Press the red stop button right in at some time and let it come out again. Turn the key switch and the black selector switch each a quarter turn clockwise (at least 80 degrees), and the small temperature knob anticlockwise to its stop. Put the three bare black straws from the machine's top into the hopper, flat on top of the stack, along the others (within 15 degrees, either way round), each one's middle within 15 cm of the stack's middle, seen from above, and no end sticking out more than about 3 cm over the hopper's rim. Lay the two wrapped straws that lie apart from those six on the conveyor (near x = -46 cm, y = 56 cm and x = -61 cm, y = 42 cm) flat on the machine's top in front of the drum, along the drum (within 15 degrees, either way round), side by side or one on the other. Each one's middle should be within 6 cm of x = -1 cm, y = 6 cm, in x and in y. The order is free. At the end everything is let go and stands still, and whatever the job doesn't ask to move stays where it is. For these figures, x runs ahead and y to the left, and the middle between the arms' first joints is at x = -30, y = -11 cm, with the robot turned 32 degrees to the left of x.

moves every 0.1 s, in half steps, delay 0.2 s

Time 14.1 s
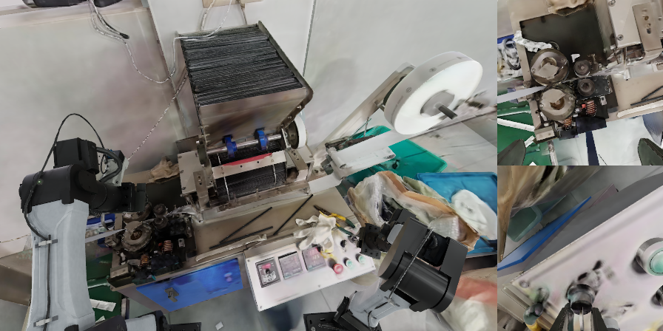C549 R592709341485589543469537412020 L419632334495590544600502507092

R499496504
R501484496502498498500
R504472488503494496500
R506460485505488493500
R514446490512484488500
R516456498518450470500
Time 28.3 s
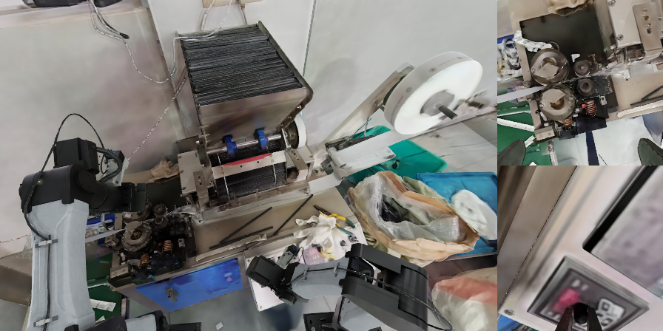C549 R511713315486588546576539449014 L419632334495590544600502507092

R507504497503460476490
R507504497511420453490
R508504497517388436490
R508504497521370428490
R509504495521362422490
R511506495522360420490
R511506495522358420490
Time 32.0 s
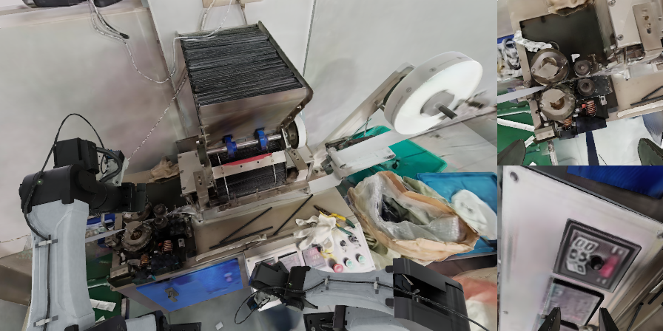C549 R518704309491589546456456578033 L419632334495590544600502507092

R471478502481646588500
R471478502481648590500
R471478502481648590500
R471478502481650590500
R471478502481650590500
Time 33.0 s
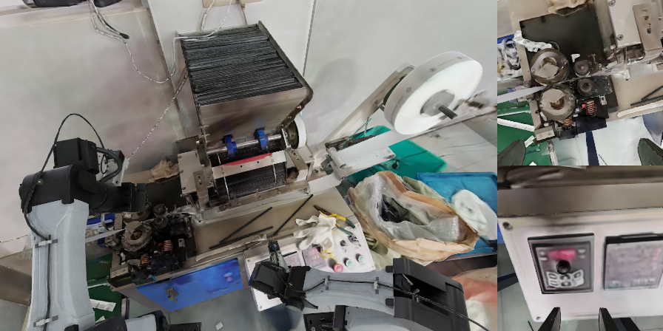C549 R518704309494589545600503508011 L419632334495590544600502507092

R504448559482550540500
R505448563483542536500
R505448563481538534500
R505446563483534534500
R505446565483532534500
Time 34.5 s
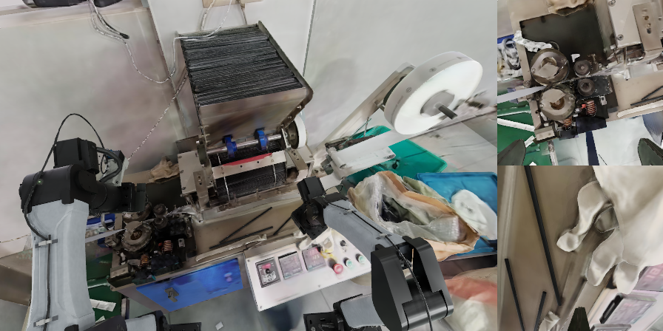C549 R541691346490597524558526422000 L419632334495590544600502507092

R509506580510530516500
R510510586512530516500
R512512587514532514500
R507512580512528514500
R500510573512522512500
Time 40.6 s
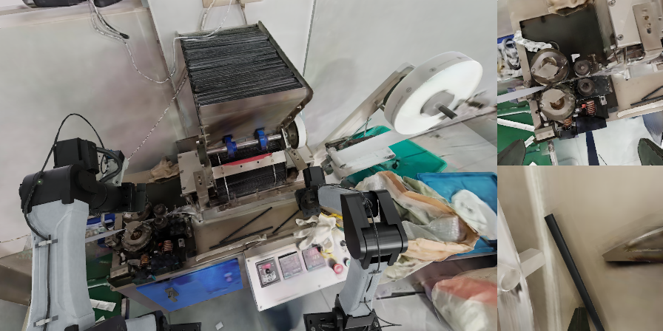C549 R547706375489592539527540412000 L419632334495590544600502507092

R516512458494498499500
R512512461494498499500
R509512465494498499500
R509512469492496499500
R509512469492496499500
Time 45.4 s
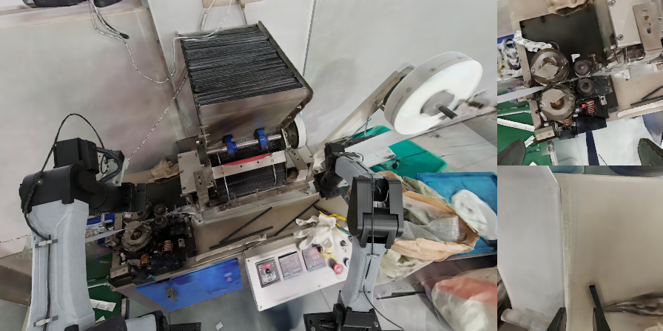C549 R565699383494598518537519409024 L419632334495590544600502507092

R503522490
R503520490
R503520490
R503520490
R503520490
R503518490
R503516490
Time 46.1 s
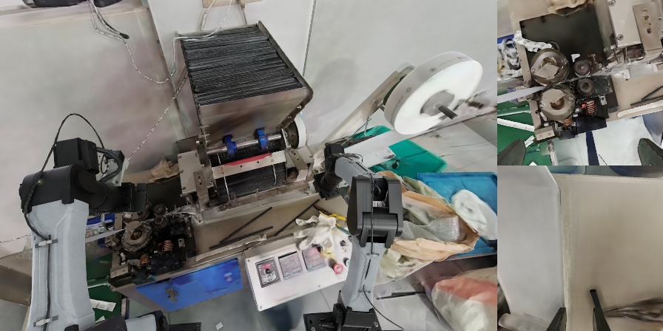C549 R565701383494598518537518409024 L419632334495590544600502507092

R503508496
R502504498
R502504498
R502504498
R500504498
R502504498
R502504498
R502504498
R502504498
R500504498
R500504498
R500504498
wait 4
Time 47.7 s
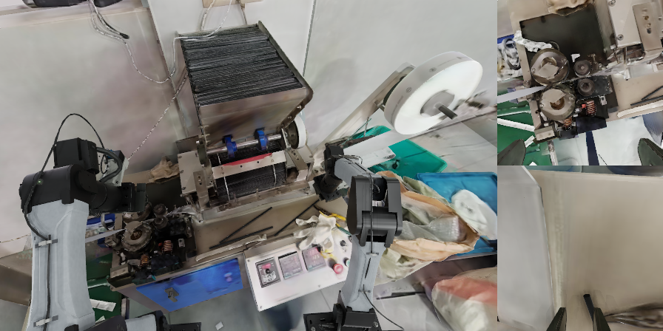C549 R565702382495599516538517409024 L419632334495590544600502507092

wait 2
R498508502
R496518501496500499500
R496524497494500501500
R497522495492500501500
R496514499
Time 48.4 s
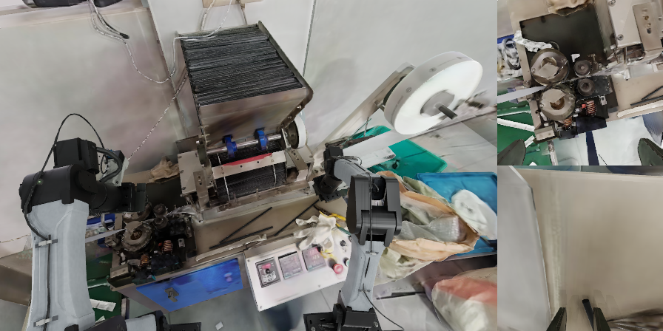C549 R565705382495599515538516409024 L419632334495590544600502507092

R496514499496500501500
R496518497494500501500
R495524495492500501500
R495526495492500501500
R495526495492500501500
R495526495492500501500
R495526495492500501476
R495526495492500501476
R492524497493500503493
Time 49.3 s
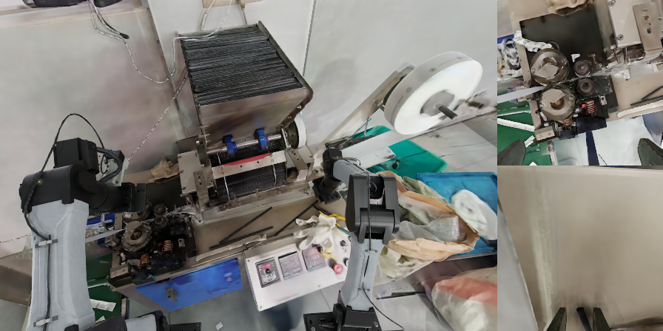C549 R566706381495599512538513408007 L419632334495590544600502507092

R492524499495500503495
R492522499495500503495
R492524497493500503495
R492524499
R492522499
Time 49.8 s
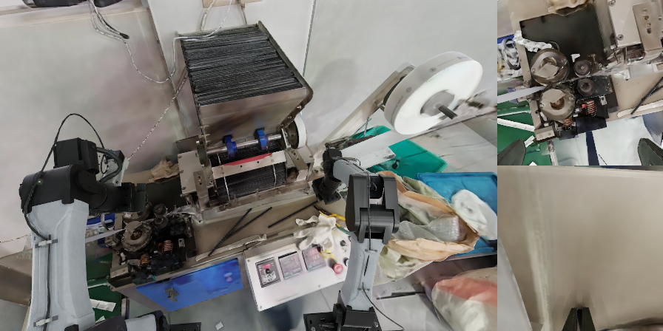C549 R566707381495599512538513408006 L419632334495590544600502507092

R492522499
R492522499
R492524499
R492522499
R492522499
R492522499
R494476511508500501495
R495428523520500501495
R496388516520502501495
R497348506520502503495
R504320486520506505495
R503354505524506503495
R506356489523510505495
R500354470521510509495
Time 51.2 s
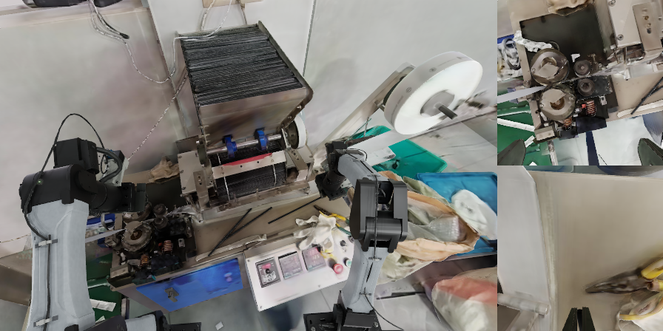C549 R566692377495599513537514408006 L419632334495590544600502507092

R498332459523512511495
R496356485527510510495
R483352493537506511495
R472350486538504514495
R458328482546502515495
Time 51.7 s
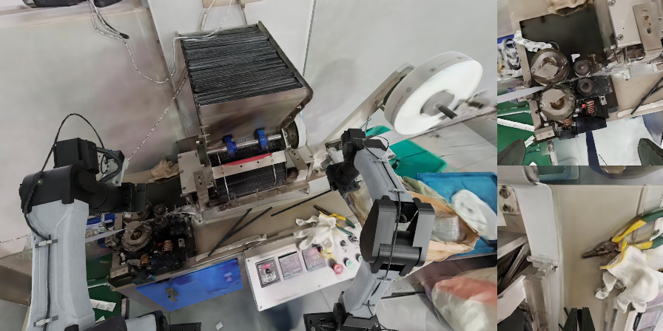C549 R568669370495598521532522408006 L419632334495590544600502507092

R465354493543502512495
R459352492544502515495
R449352489546500517495
R437330487554498518495
R447354488544498517495
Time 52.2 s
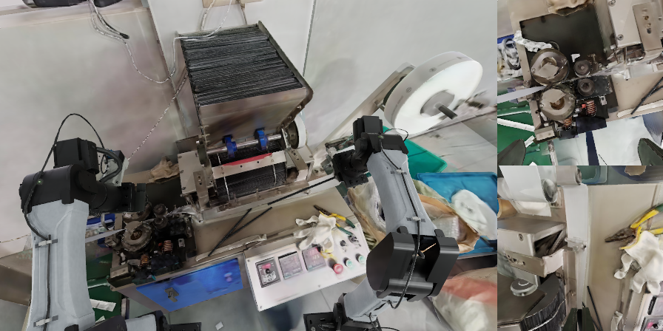C549 R565648368491591541529542414006 L419632334495590544600502507092

R449348487548498517495
R446346484548496517495
R438326481554494518495
R451354479544496517495
R453352473546496517495
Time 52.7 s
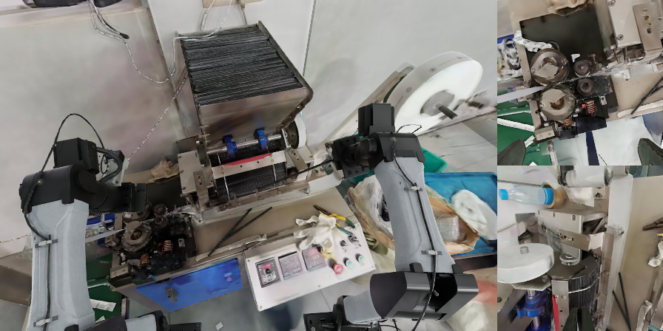C549 R556624368485576564527565429006 L419632334495590544600502507092

R449348472548496517495
R440326469554494518495
R457358465542496514495
R463356460544498515495
R461348462546500515495
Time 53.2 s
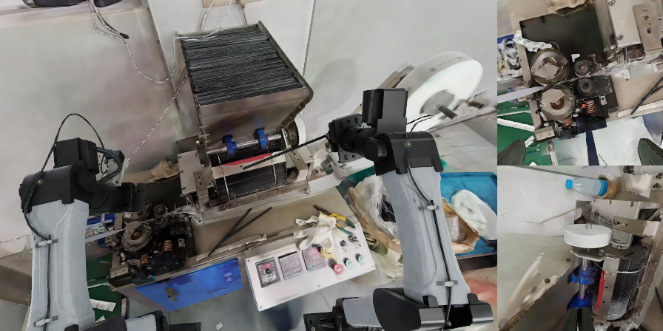C549 R547601367478555581524583450005 L419632334495590544600502507092

R453326461554498518495
R469364463540500514495
R475374464538502514495
R468366471540500514495
R458340472550498517495
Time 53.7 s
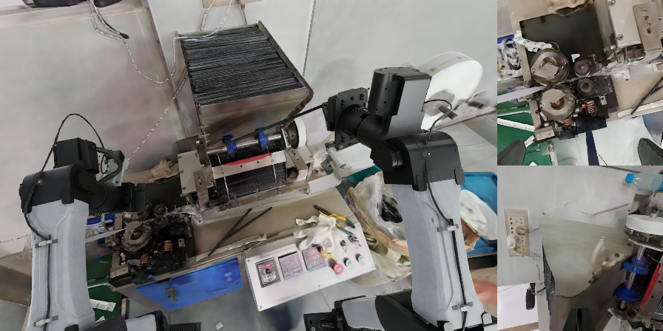C549 R540578365475531592519595474005 L419632334495590544600502507092

R456354500552500516495
R455378530551500513495
R464430555537502507495
R470468564524502501495
R473484563520500499495
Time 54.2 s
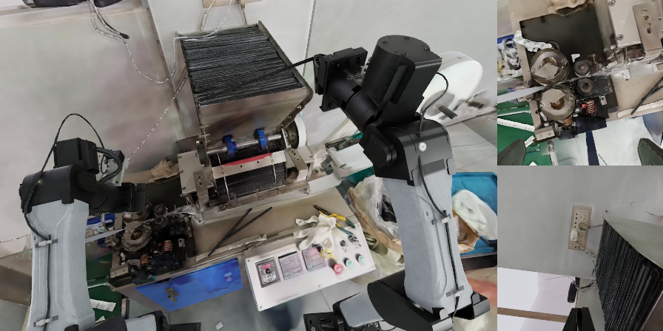C549 R530552371473494596511599509005 L419632334495590544600502507092

R478490539514498498495
R478496543513498496495
R476492551517498496495
R473490563519498497495
R475496547513498496495
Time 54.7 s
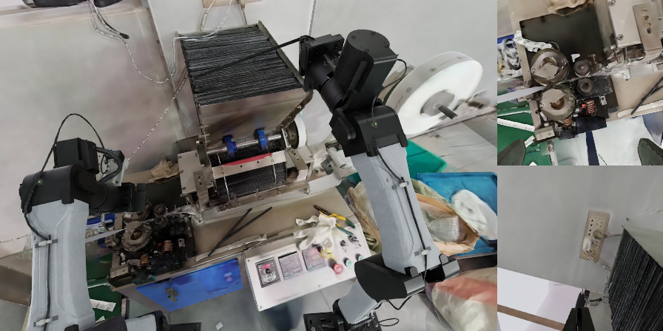C549 R526551385474482595510597521005 L419632334495590544600502507092

R478492539513498494495
R485474522517498494495
R488464514519498495495
R491468509517498494495
R493476503511498494495
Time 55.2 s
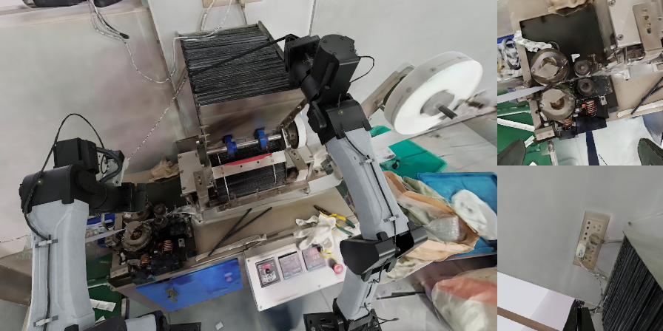C549 R521556399474480595514596524005 L419632334495590544600502507092

R494478497509498491495
R495476491509498491495
R495478489509498491495
R495482491507498493495
R494486497505498491495
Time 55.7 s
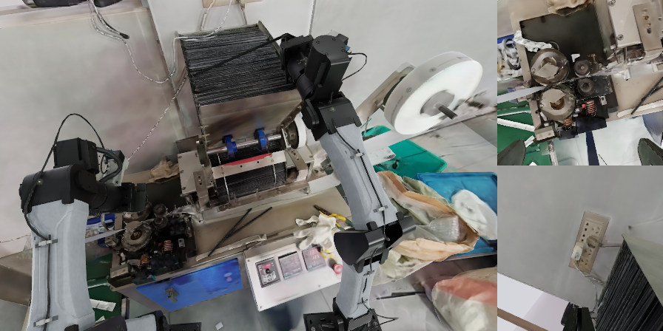C549 R520558404475479594519595526005 L419632334495590544600502507092

R492488497505498493495
R493488495505496495495
R495490493505496495495
R495490491509488483529
R494490489514480472529
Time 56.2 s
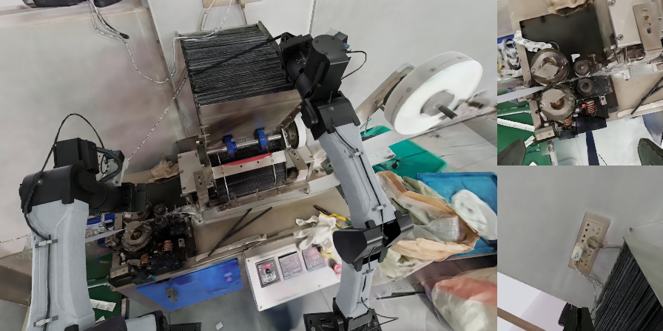C549 R520558404475478594521594527005 L419632334495590544600502507092

R490492486518472462519
R483494481518466456500
R479496481525480439500
R486496484534498422500
R497496490543516411500
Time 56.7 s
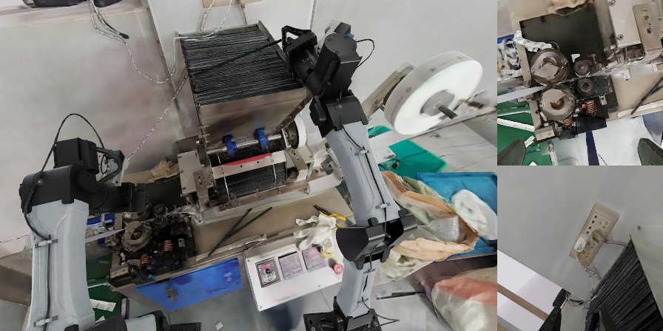C549 R520557404461476589533587538033 L419632334495590544600502507092

R507494495550524406500
R512496500552530405500
R521498505553534403500
R529498510539532429500
R512496502525518455500
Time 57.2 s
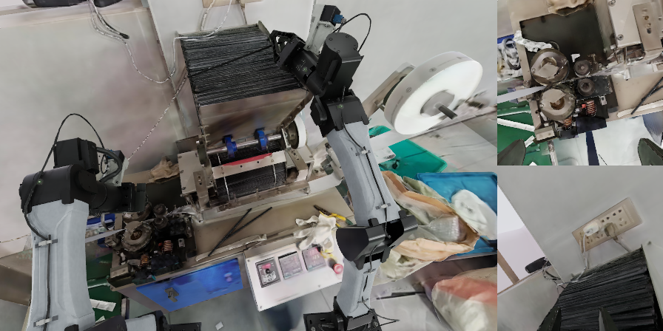C549 R517557402453476585574541553033 L419632334495590544600502507092

R499486490515506478500
R498480484510502489500
R498480484507500495500
R498480484
R498480484
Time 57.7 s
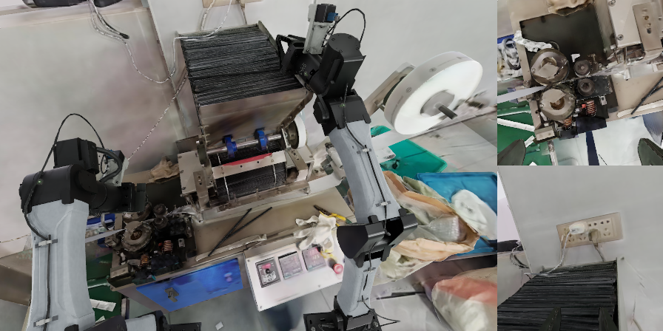C549 R519559405455478586584521549033 L419632334495590544600502507092

R498480484
R498480484
R498480484
R498480484
R498480484
R498480484
R498480484
R498480484
R498480484
R498480484
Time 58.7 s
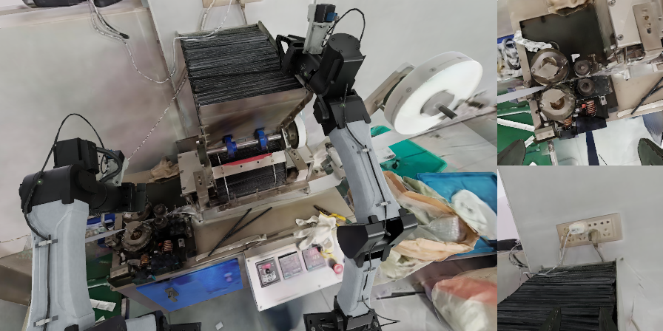C549 R519559405455478587585521549033 L419632334495590544600502507092

R498482486
R500488488
R499488490
R500488488
R500488488
R501488490
R501488490
R500486488
R506460460508498503500
R514434433514498504500
R521426408511500510500
R529422387506502515500
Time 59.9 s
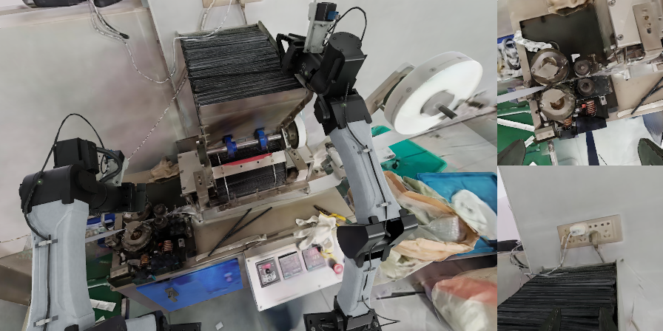C549 R519558404455477586585520549033 L419632334495590544600502507092

R532432379499504520500
R522456416496502516500
R518490432485504520500
R517516440472504524500
R516520444473504522500
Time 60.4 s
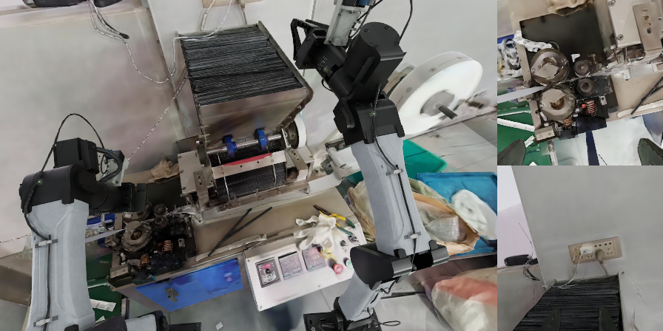C549 R525545384459472587584525548033 L419632334495590544600502507092

R523502425476506527500
R527498413473508530500
R523498425478506527500
R523502425476508529500
R519514422471510530500
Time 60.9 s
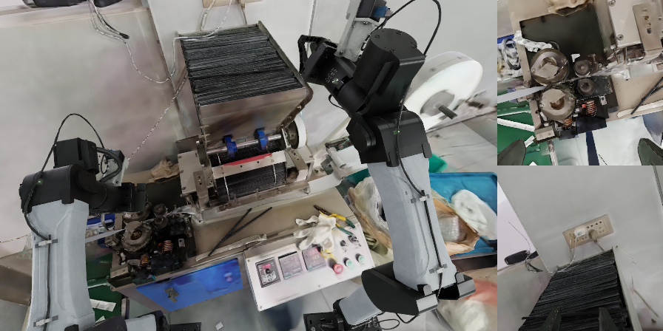C549 R528550372466487593582544537033 L419632334495590544600502507092

R515504436480508525500
R511504435482512526489
R506524434476512525489
R502524448479510521494
R499534464479512517500
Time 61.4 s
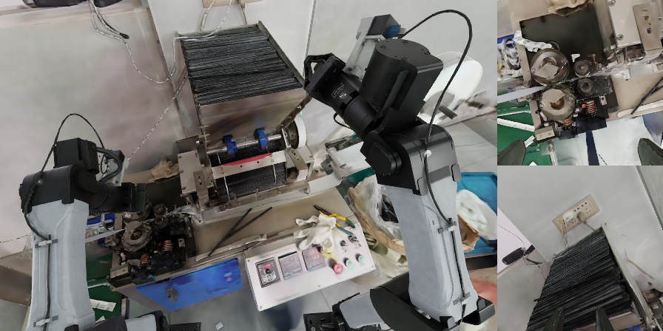C549 R528557360470504595578558522023 L419632334495590544600502507092

R490554474476514515500
R479572479470512512500
R476582484468514510500
R476582486470514510500
R476582486470514510500
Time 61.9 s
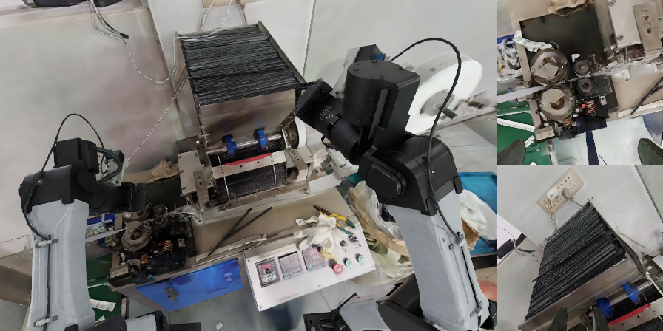C549 R523568354474520595576564507023 L419632334495590544600502507092

R488560488478514509500
R488558488478514511500
R480570487475512508500
R469586487471512508500
R475568494477510507500
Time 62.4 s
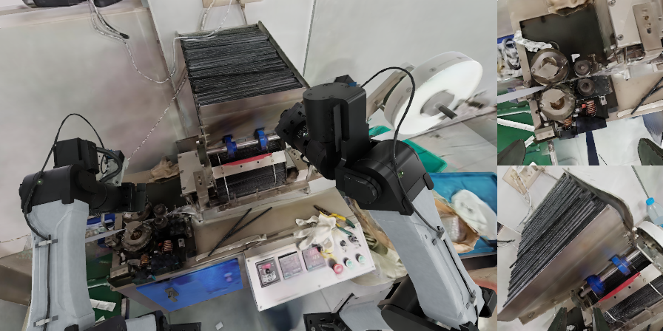C549 R518581351479535591575566492023 L419632334495590544600502507092

R472572496475510506500
R469580493473510506500
R461592490469510506500
R468576495475510504500
R468576495475510504500
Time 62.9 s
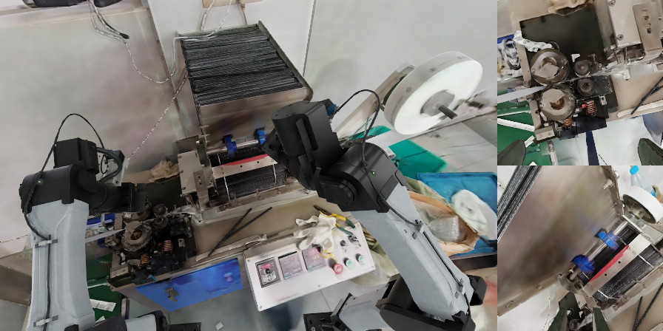C549 R512593349481548586573565480023 L419632334495590544600502507092

R469580491473510504500
R463592489469512504500
R469576491475510504500
R465580491473508504500
R466584485471508506500
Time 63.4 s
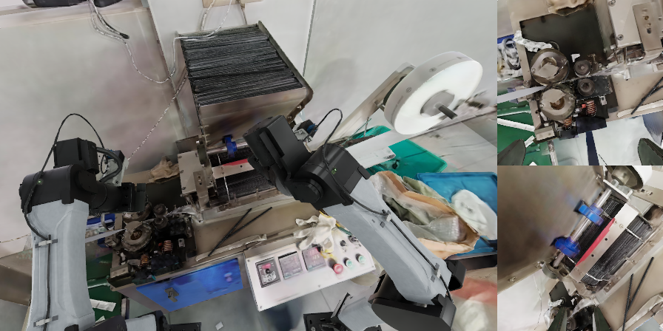C549 R506608348485563576571561464023 L419632334495590544600502507092

R458596482467508505500
R464582485471506504500
R464582485471506504500
R462584480469506506500
R459596478465506503500
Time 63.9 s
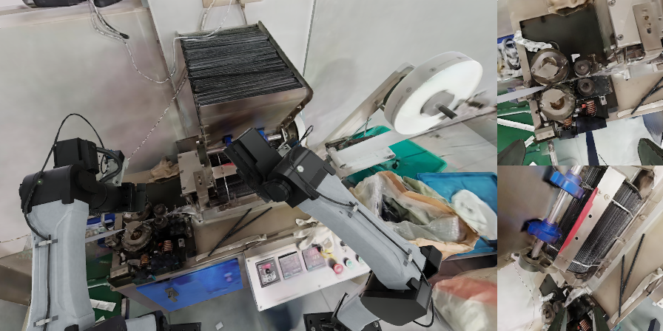C549 R500620347486573567568556453023 L419632334495590544600502507092

R464584481469506502500
R465584479469506502500
R465586477469506504500
R461598474465508503500
R467584479469506502500
